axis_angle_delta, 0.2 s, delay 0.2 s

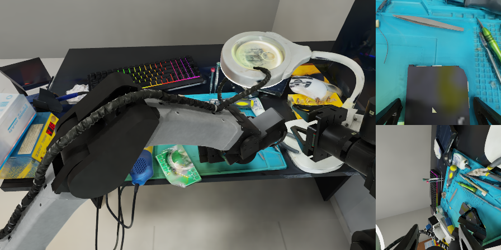R 278 -241 158, 88 33 -35, -33 -12 -94, 51. L 317 -88 16, 64 9 -77, 14 -99 0, 92. Camera -84 10 551, 67 -2 -74, -4 -100 0

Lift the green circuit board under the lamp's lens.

right position: 0.0 0.1 -0.2; rotation: -0.34 0.65 0.68 0.3; gripper: 5.2
left position: -1.3 1.0 3.9; rotation: -0.65 -0.67 0.35 5.1; gripper: 9.3
